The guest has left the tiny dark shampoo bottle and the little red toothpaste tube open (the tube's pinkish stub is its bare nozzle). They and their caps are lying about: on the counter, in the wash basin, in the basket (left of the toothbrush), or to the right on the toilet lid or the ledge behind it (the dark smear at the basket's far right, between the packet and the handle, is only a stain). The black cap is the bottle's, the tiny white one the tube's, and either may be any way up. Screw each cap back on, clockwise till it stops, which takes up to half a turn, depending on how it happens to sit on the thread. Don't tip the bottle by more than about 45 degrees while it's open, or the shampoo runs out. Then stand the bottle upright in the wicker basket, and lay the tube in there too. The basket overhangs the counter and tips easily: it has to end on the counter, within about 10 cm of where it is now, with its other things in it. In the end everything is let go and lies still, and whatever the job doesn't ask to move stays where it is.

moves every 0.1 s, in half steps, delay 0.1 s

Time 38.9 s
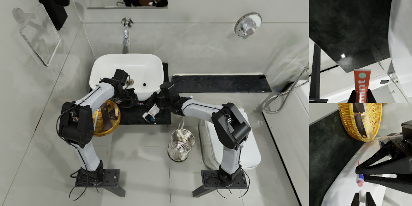C556 R483691378419549532454413518009 L476699381549586514520474594013

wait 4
R501504497
R499508498
R497512499496500497500
R492514502
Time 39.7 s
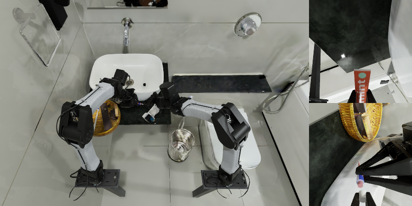C556 R482691378419550532453413518009 L476699381549586514520474594013

R487512504
R488508504
R490508503
R491508504
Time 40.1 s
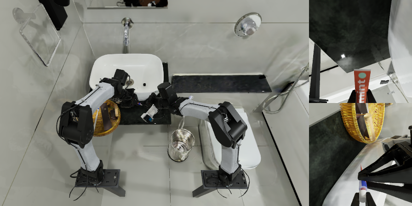C556 R481693378420551531453414518009 L475699382549586514520474594013

R489508505
R488508504 L504498498
R488508499 L505496497
R492506497 L505496497
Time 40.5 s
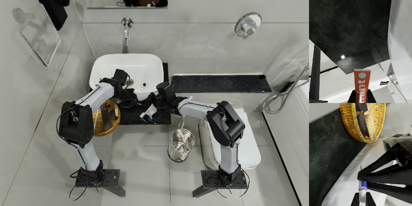C556 R479694380420551532452414518009 L475699382548587514519474595013

R496504496 L505496497
R496504496 L505496497
R496504496 L505496497
R496504496 L504496498
R496504496 L504496498
R496504496 L504496498
